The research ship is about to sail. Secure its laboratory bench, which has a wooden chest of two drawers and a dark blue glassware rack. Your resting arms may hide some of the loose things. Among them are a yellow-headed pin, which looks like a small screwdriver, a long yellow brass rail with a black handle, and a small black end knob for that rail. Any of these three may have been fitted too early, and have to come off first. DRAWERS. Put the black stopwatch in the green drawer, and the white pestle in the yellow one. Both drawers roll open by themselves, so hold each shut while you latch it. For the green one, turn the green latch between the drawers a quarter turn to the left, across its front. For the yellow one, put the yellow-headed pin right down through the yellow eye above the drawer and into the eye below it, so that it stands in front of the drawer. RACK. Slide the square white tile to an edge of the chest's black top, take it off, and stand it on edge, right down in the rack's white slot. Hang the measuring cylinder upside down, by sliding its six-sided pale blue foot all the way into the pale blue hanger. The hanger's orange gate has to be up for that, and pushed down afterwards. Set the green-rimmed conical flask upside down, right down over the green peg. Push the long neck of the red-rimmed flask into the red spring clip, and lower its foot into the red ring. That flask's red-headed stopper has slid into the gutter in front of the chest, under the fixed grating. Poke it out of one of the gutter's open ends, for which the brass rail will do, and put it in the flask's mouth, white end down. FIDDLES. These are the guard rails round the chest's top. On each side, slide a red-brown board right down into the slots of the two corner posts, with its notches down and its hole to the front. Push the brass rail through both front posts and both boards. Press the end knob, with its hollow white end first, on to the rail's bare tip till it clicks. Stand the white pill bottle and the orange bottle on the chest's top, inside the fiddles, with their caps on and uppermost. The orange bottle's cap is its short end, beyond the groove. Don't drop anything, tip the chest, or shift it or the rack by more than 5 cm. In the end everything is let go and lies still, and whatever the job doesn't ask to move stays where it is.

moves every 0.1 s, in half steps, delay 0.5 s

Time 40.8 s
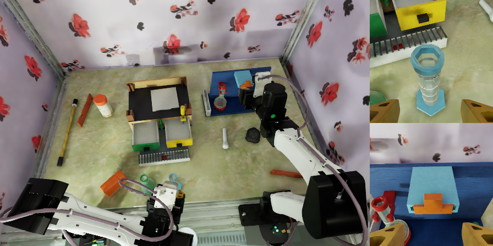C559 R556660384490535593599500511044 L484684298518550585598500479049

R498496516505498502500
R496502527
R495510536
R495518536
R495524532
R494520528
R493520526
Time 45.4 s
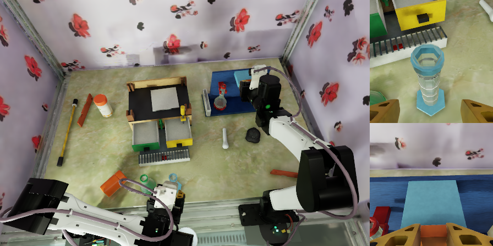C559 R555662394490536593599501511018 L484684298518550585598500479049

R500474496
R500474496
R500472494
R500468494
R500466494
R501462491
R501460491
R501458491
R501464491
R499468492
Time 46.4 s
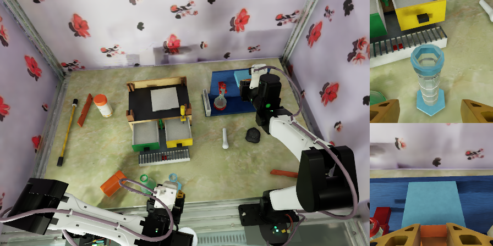C559 R555662395490536593599501511018 L484684298518550585598500479049

R499470492
R500468494
R500470494
R500468494
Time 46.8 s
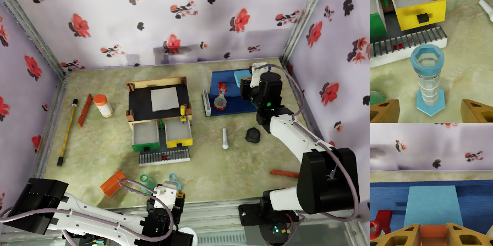C559 R555660394490536593599501511018 L484684298518550585598500479049

R500468494
R500468494
R500476496
R499484498502500499490
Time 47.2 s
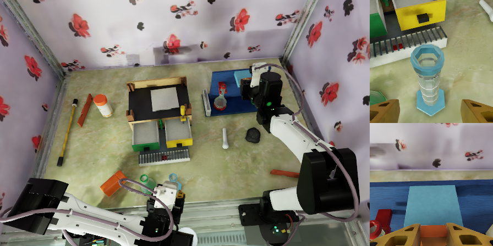C559 R555660394490536593599501511018 L484684298518550585598500479049

R499486498502500499524
R500488496502500499524
R500488485500500500520
R502494471496500500500
R504490455
R504486445
R505488442
R504506445491500499500
R504524451487500499500
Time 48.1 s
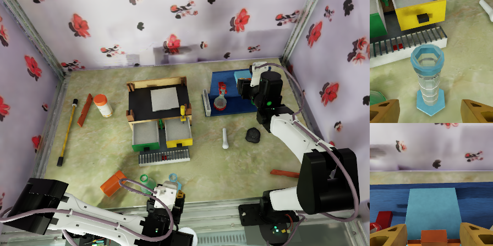C559 R555659394490536593599501511041 L484684298518550585598500479049

R504532460486500497500
R501524459490500497500
R502510456495498498500
R504510460
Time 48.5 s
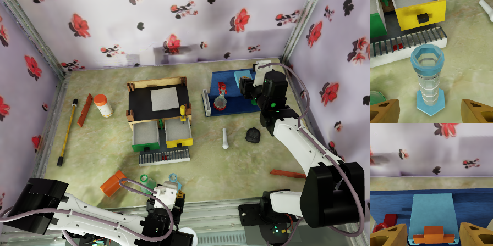C559 R556653390490532594599501511041 L484684298518550585598500479049

R502512467
R501524474491500499500
R499530477490500497500
R499530477490500497500
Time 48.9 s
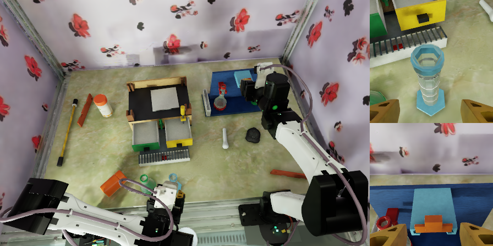C559 R556652387490534594599501511041 L484684298518550585598500479049

R502530478490500497500
R503522481493500498500
R502510488
R500504496
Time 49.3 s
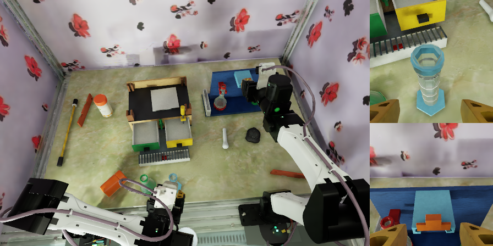C559 R556650385490531594599501511041 L484684298518550585598500479049

hold
hold
hold
hold
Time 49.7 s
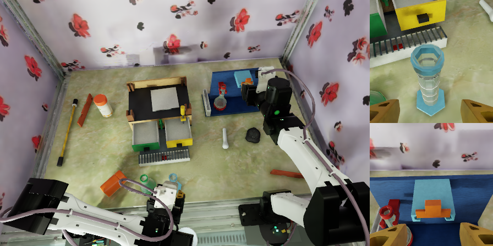C559 R556653383490535593599501511041 L484684298518550585598500479049

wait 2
L507502506499500498500
L516504513500502496500
L519508527500502494500
L520514535
L515514533
L515512526
L512510521
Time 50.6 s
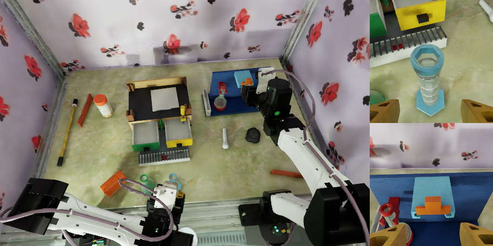C559 R556654382490535593599501511041 L485684298518550585598499480049

L507512519499502498500
L507510517
L506510510
L500514511
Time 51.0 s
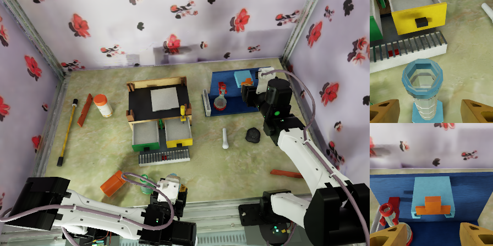C559 R556654382490535593599501511041 L486686304518549585598498481049

L495514509498500501500
L491516510
L496510506
L498510505
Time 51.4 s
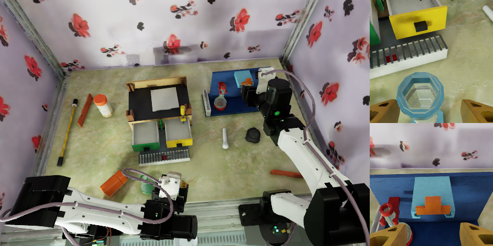C559 R556654382490535593599501511041 L487687307518549586598499481049

L501506502
L501506502
L500506500
L500506500
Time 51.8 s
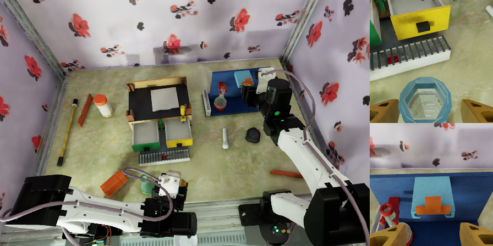C559 R556654382490535593599501511041 L486689308517548586598499481049

L500504500
hold
hold
hold
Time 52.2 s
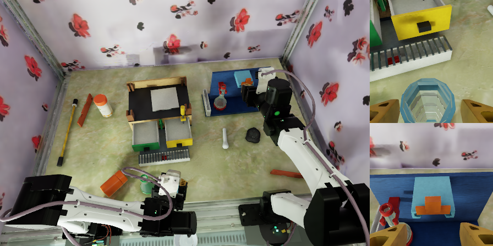C559 R556654382490535593599501511041 L486689309516548586598500481049

hold
L498502501498498501460
L498500501498498501460
L498500501498498501470
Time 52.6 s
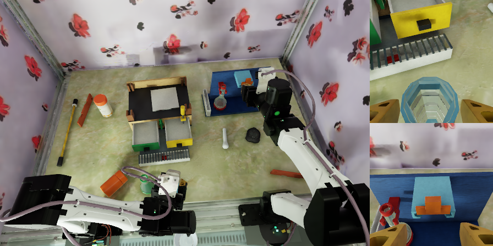C559 R556654382490535593599501511041 L486689309517549585598499481049

L500500500500500500477
L502500499500500500477
L502500499500500500477
hold
